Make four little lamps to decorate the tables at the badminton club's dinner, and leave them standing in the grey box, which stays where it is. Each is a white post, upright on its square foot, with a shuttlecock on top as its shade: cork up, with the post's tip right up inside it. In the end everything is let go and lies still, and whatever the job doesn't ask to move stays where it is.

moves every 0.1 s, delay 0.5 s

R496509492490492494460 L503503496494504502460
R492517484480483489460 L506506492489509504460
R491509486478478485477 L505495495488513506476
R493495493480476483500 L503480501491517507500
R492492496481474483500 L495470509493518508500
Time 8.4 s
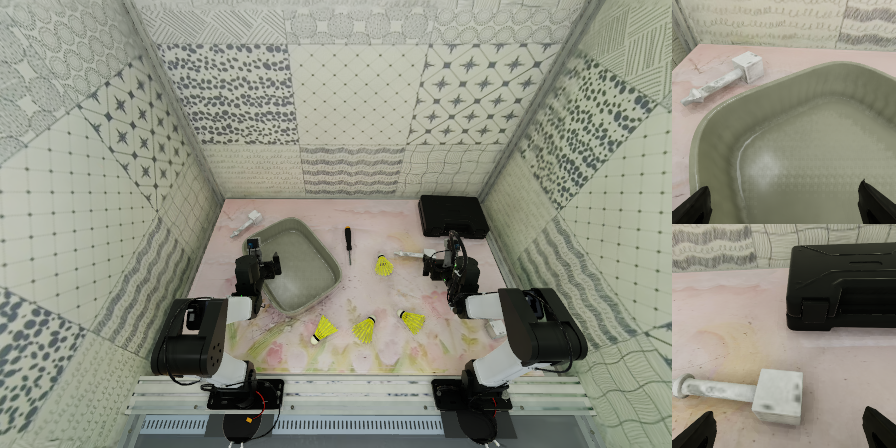C550 R589702376495540591600504503092 L437700374492540591600499509091

R491495494479474482500 L491471512492520509500
R490500491478473482500 L486478514490521510500
R489503489477473482500 L483484515488522510500
R488507488476473483500 L481494517487522510500
R487511487475473483500 L481502517485522510500
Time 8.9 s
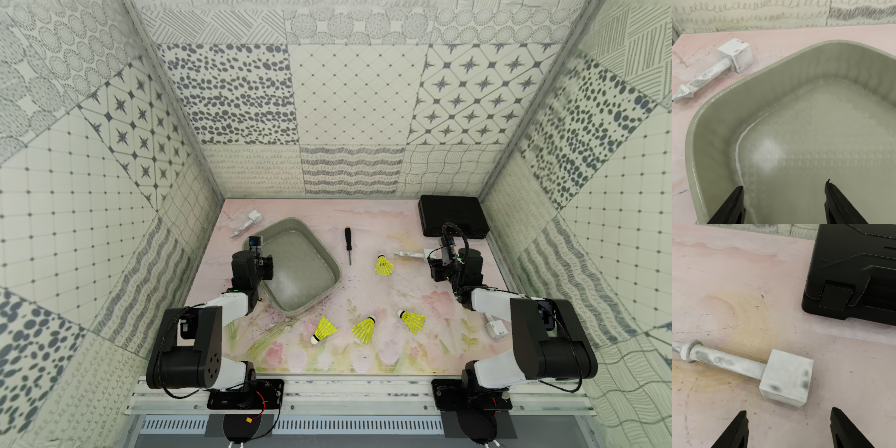C550 R588702375487556582598493521052 L437699374499550587600505499050

R486511487475473483500 L480507517485522509500
R484509487475473483500 L479507519487521508500
R485508487475473482500 L478509520488520508500
R487508487475474481500 L478512521489519507500
R489509486475474481500 L479515523490518506500
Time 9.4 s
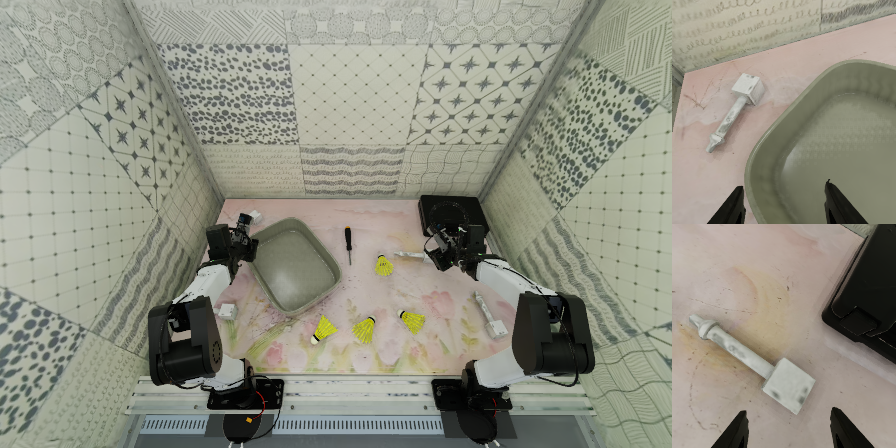C550 R586697378481575564584479550052 L426688383508557581596517479050

R489510485475474480500 L478517524491516506500
R488510486475475481500 L480521524492514505500
R487510488475475481500 L482524524493512504500
R486510491477477482500 L488526520494510502500
R486511492479479483500 L492527517495509501500
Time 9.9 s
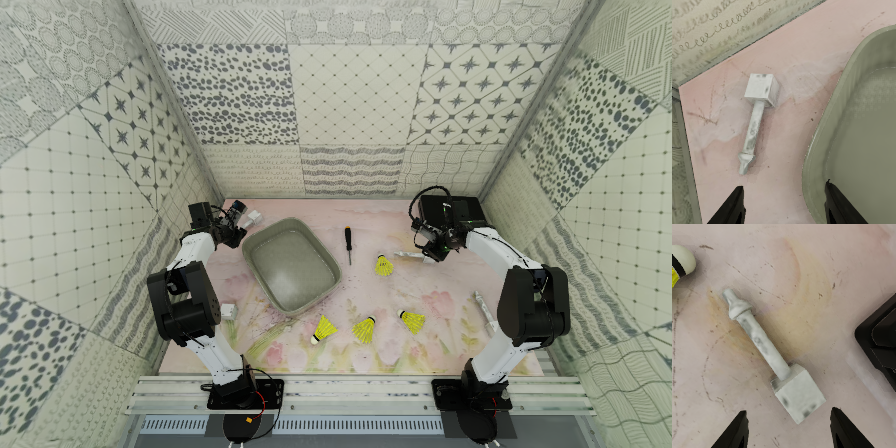C550 R579696381482590539560479577052 L414689395515569570587524457050

R487513493482482486500 L497525510496507500500
R489514495484484488500 L499522508497505499500
R493516493487488490500 L501517504498504498500
R496518490488491492500 L503514505498503498500
R500514486489494494500 L503509503499503498500
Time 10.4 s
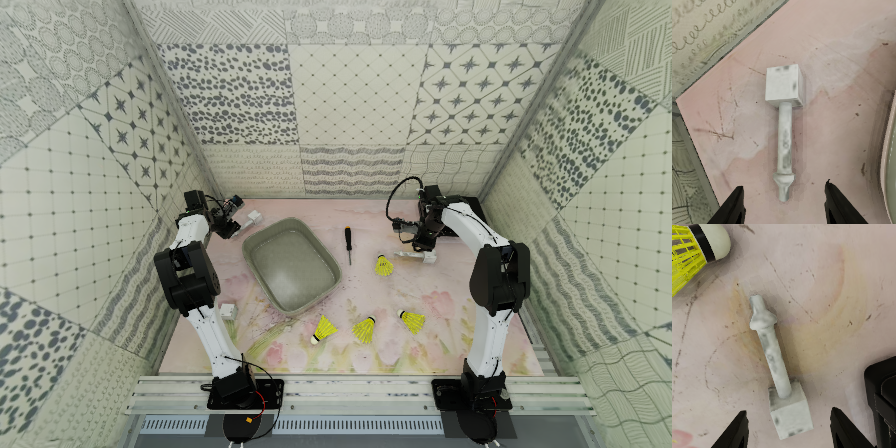C550 R572698386495598517531486594052 L404697407517576563578528445050

R501508487491496496500 L503504503499502498500
R502504489493497497500 L504502502
R501503489494497498500 L504501502
R501503490494498498500 L504503501
R501503490494498498500 L504503500499502498500
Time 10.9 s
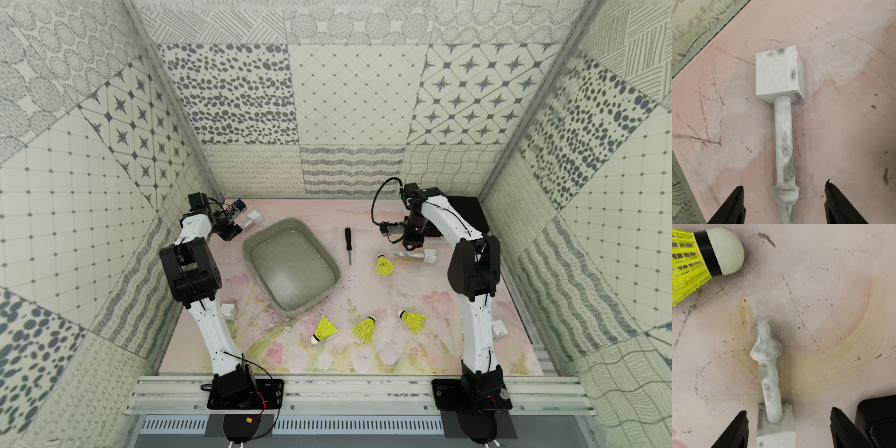C550 R566702389503600507516492598051 L403705410519578559576527440050

R501503491495498498500 L504503500
R500504493496498499500 L503502499
R500503495497499499500 L502501500
R500502497
hold
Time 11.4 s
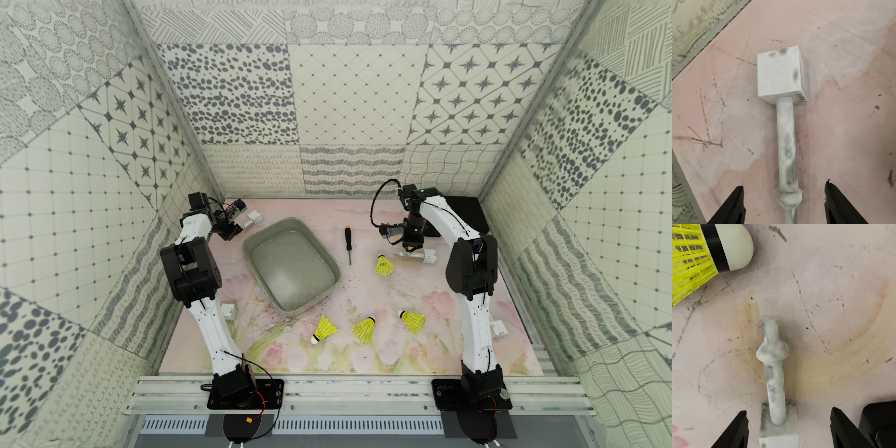C550 R566704388505600504513495599051 L403705411519578559575527440050

hold
hold
hold
hold
hold
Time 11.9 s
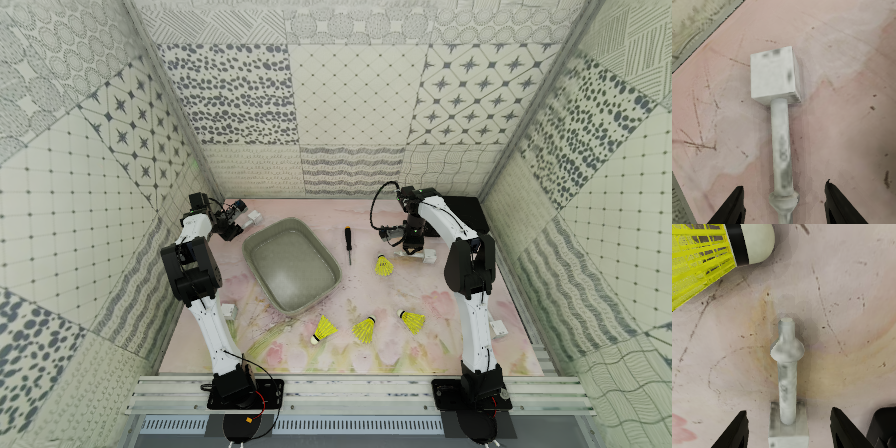C550 R567705386507600500512500599051 L403706410521579558575525439050

R499506505502500501500 L500505506501497500500
R497513509504500501500 L500510512501494500500
R498520508503500501500 L501516516501493500500
R499526504 L501519516501494500500
R500525501 L502517516501495501500
R501523501500500500500 L499512515501496502500
R501519500 L497507514502496502500
R501516500499500500500 L497504512502496502500
R502514499 L496502508501497502500
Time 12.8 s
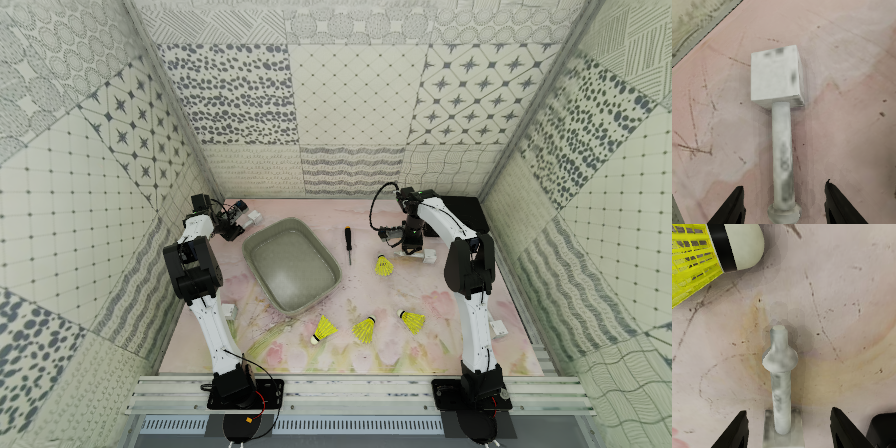C550 R566707387506600501512498599051 L404709412521578559576524440050

R501510499 L496500506501497502500
R501508500 L496499505501497502500
R501506500 L496499503501497502500
R501506500 L496499503501497502500
R501506500 L496500503500497502500
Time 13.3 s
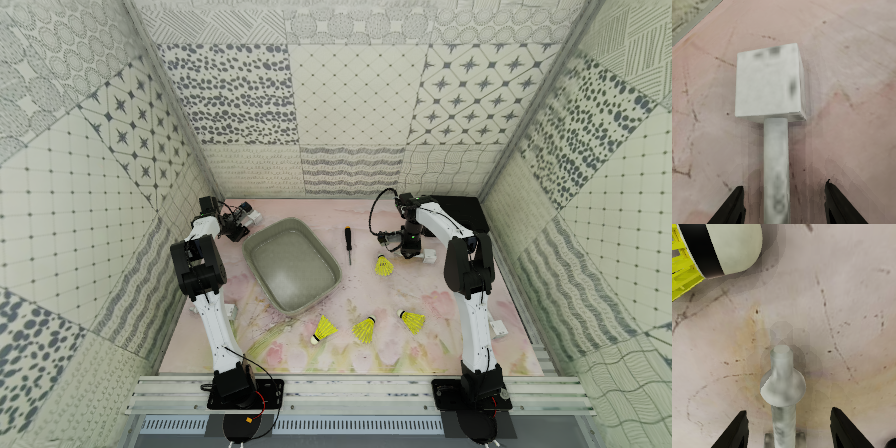C550 R566713387506600501512499599051 L406716416521578559577523441050

R501506499 L497500502500498502500
R501505498 L499500501
R501504498
R501502499
hold
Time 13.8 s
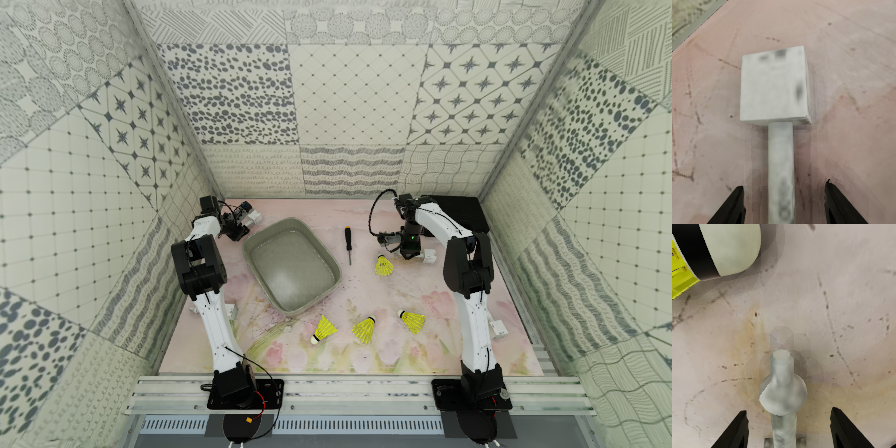C550 R566714387507600500512499599051 L405716417520578559578524442050

hold
hold
hold
R500499500500500500460 L500500500500500500460
R500499500500500500460 L500500500500500500460
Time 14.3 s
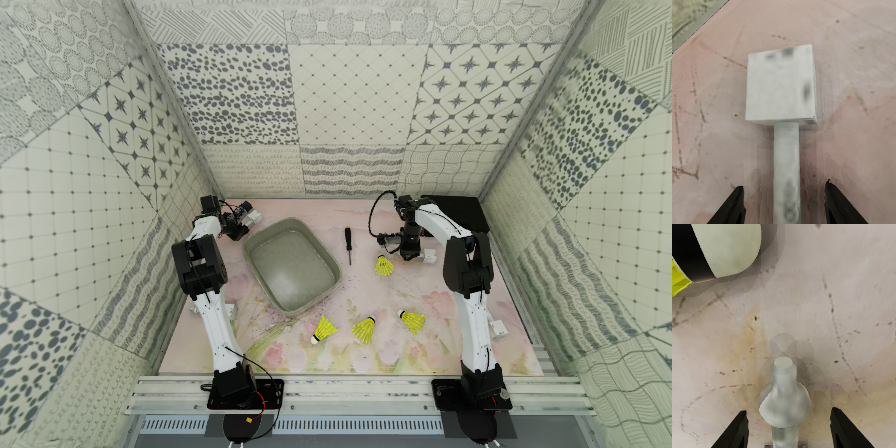C550 R566716387507600500511499599051 L405716418518578560578525443050

R500499500500500500467 L500500500500500500468
R500499500500500500485 L500500500500500500485
R500499500500500500486 L500500500500500500485
R500499500500500500486 L500500500500500500485
hold
R501492494498500499490 L502495495499500499490
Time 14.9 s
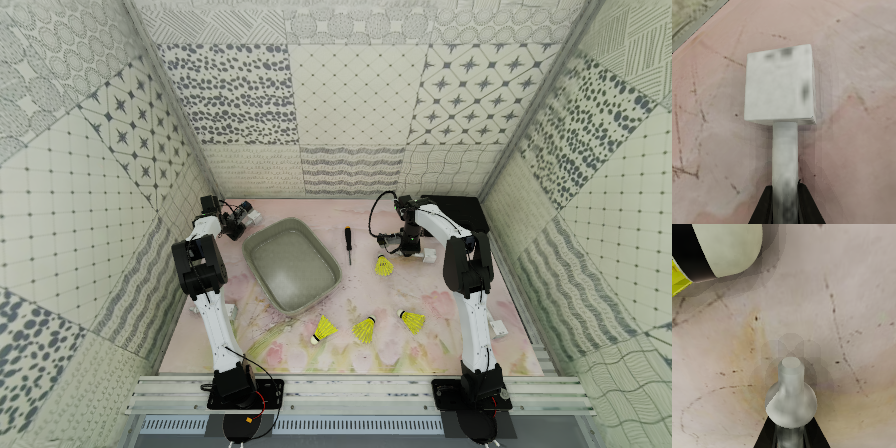C550 R566716387507600500511499599015 L405716418518578560578525443015

R503485488496500499490 L503490490497500499490
R502472493498500500490 L503475489499500499490
R500460501502500501490 L503461488500500500490
R498462506504500501490 L503461489
R499472504504500501490 L502464493
R500483498 L500470497503500501490
R501486497 L500476498503500501490
R500486498 L500477498
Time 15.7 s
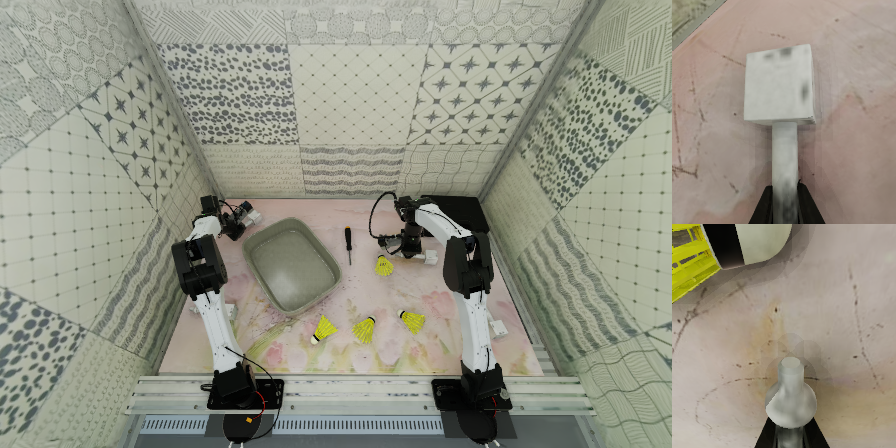C550 R567715384508600496511503599015 L405716417518579559578525443015

R500486499 L499477499503500501490
R500486500 L499478499503500501490
R500487501 L499484500
R500488502 L500492500
R499490503
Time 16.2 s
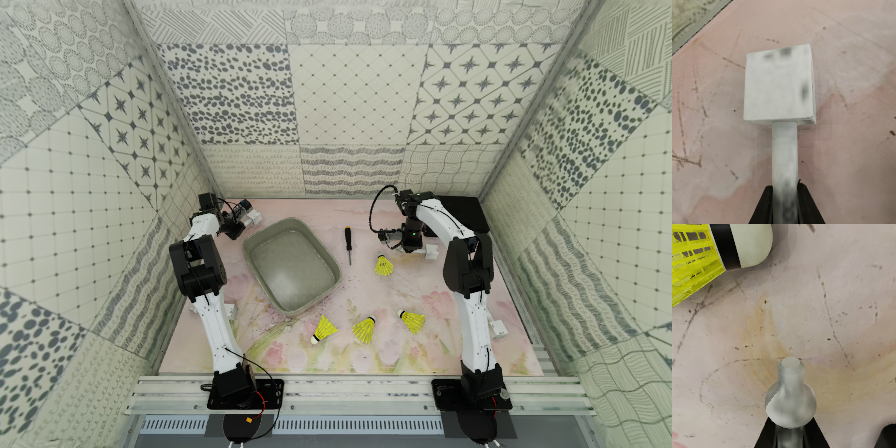C550 R566709386507600498511501599015 L406712415519580557579523443015

R499495502 L500504500
L500504500
R500502501 L500503500
R500502501 L500503500
R500502500 L500503500
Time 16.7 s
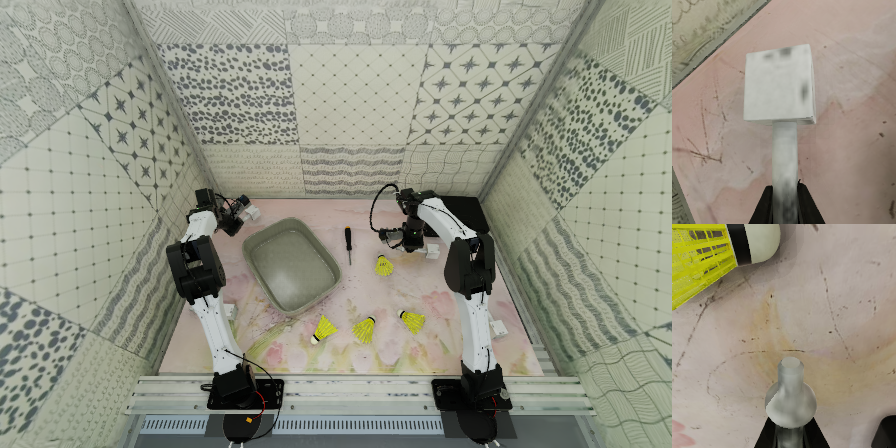C550 R567706385507600499511500599015 L406705415518578560578526443015

R500503500 L500503500
R500503500 L501503500
R500503500 L501503500
R500502500 L500503500
R500503500 L500503500
R500502500 L500503500
R494490505504504506490 L501499489493502504490
R487478510508507511490 L500495478486504508490
R479460509515511519490 L501477477485507515490
R474443508521514524490 L502459480486510521490
R468433503524514529490 L509453480487513526490
R462432504525514532490 L513454478486515529490
R455441503523513534490 L515465473484515530490
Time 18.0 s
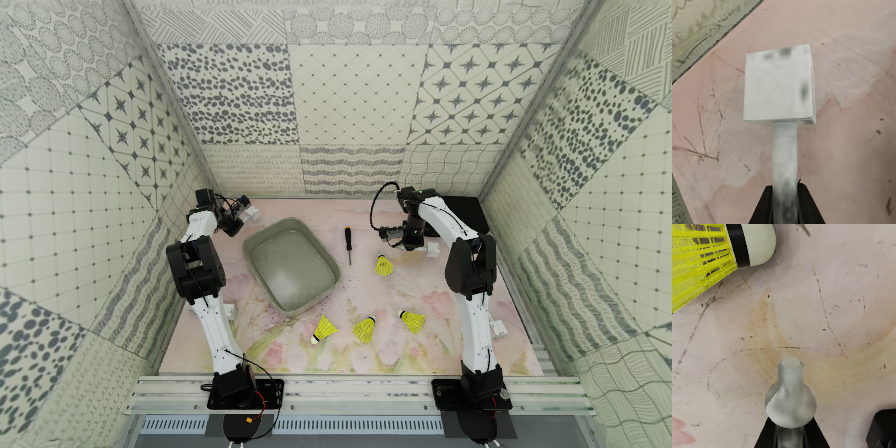C550 R566705386506600500511499599015 L406705414518579559578525443015

R449450502522511536490 L514469470483514531490
R443455500521509537490 L513477469483513531490
R437452499521507539490 L512481469484512532490
R433447500522506540490 L511486471484512532490
R432443499523505542490 L510483472486512533490
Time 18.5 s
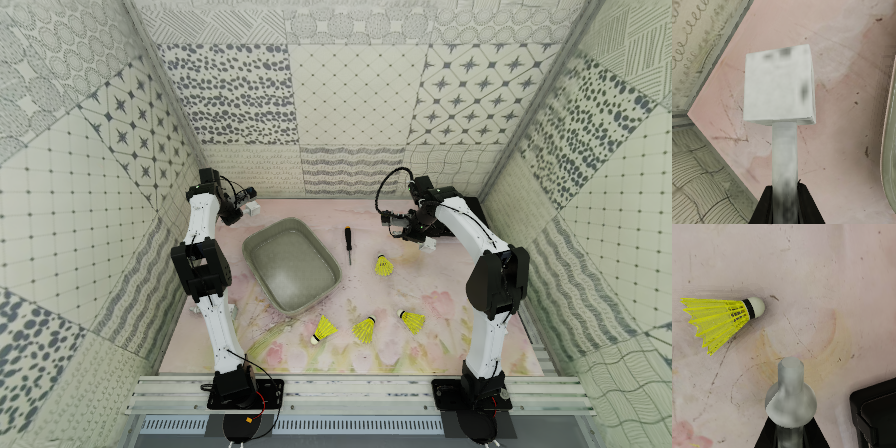C550 R559686384483596522527483595015 L408690411504587549563536431015

R429446495521503542490 L510480473488512533490
R427447491520502543490 L509479474489512534490
R424450489519500542490 L508483474489512534490
R424453486518498542490 L507488477489512534490
R426461484517497540490 L506494478489512533490
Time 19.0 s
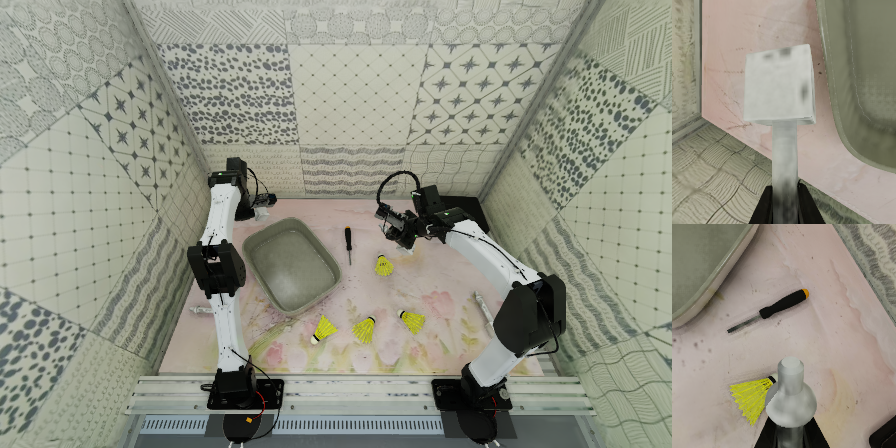C550 R540672378451574546547478586015 L419681404479592534530539413015

R429468484516498538490 L506496482490512533490
R435490486512498533490 L505498485491512531490
R441510487508498529490 L504500488492512530490
R458523491506499523490 L500500490494510527490
R471525495505501519490 L498499493496509524490
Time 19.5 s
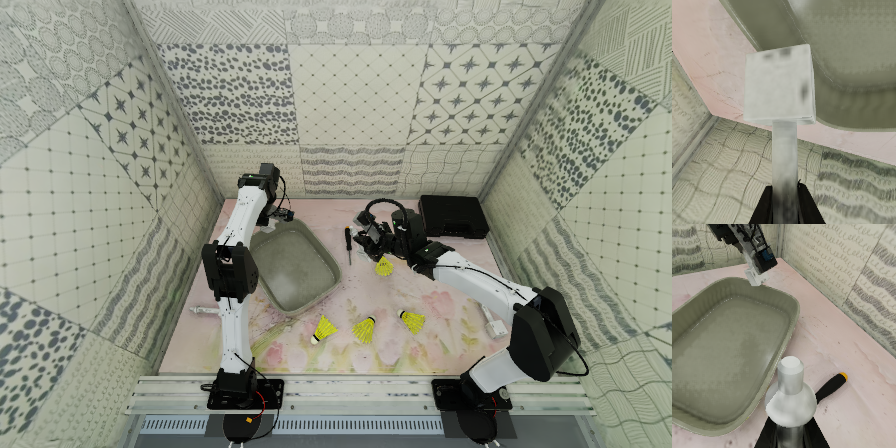C550 R512664368425541552552487584015 L429680396453584527498530405015

R485517499506502517490 L496499495498507520490
R492511501506503515490 L495500496499505517490
R496507501506502513490 L495501496500503513490
R497508501505502511490 L494502496500502511490
R498506500505502509490 L494502497501501509490
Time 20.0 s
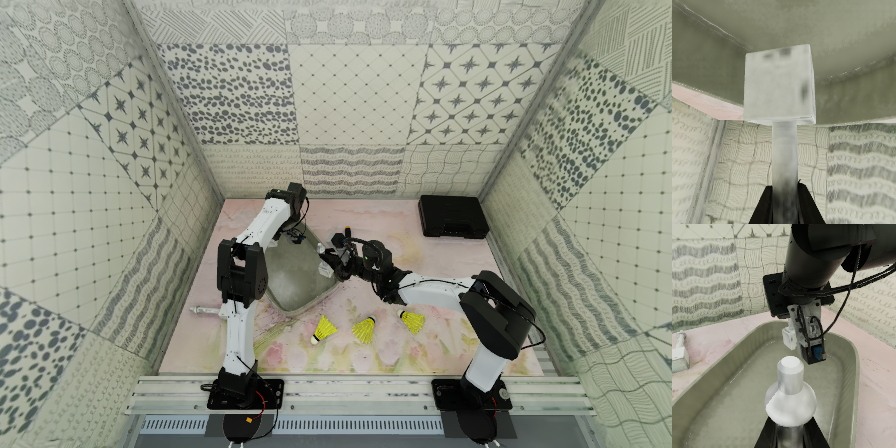C550 R488675359414519547548497588015 L435687391434571526473510404015

R499506499504501507490 L493501497501500508490
R500503499504501506490 L494499497501500507490
R500502499503501506490 L494499497500500506490
R500503499503501505490 L494499495499500506490
R500505498502501505490 L494499495499500506490
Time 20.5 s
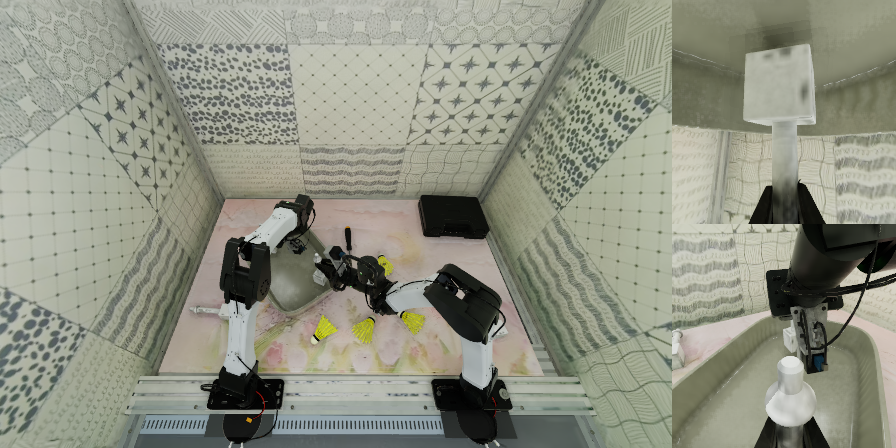C550 R485687359413512548549500587015 L436693390428564528466504406015

R500503498502501504490 L494498494498500507490
R500500498502501504490 L494496495498500506490
R500498499502501505490 L494495495498500506490
R500497499502501505490 L494495494498499506490
R500497499502501505490 L494495494499499506490
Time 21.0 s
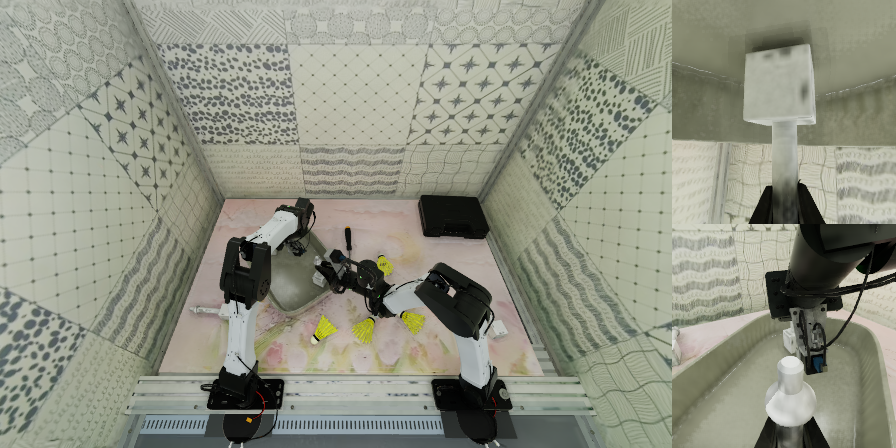C550 R485690359413510548549500587015 L436696390428563529466505406015

R500497498502501504490 L494495494499499506490
R500498499502501504490 L495496495498500506490
R500496499502501503490 L496496495498500504490
R500494500502501503490 L498497497
R500494500 L499499498
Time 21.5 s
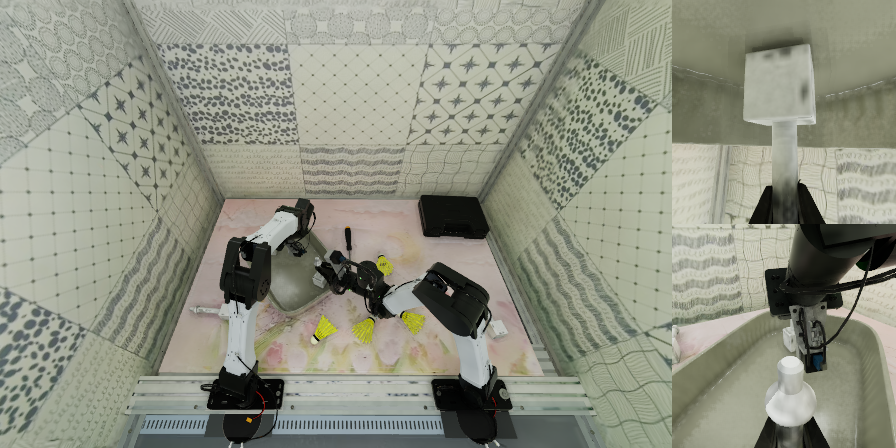C550 R485691359413511548549500587015 L435697390428563529466504406015

R500496500
hold
hold
hold
hold
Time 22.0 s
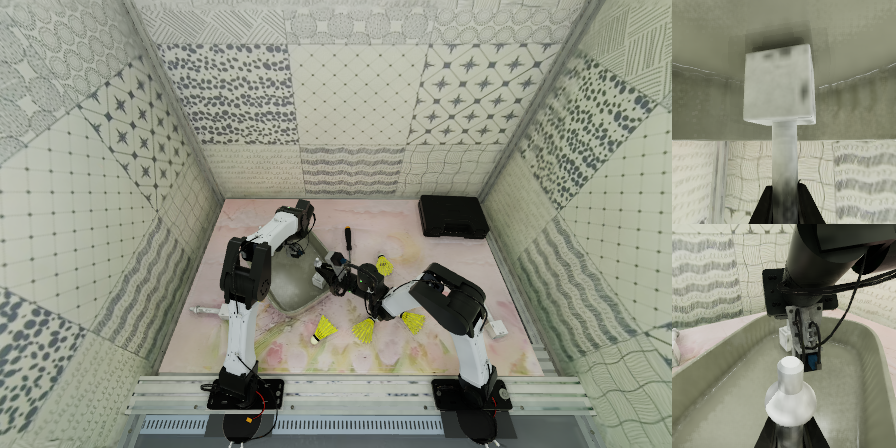C550 R485692359413508549549501587015 L434696389425560528466501406015

R500501500500500499536 L500499500501500500535
R500501500500500499536 L501499500501500500535
R500500500500500500528 L501499500501500500527
hold
hold
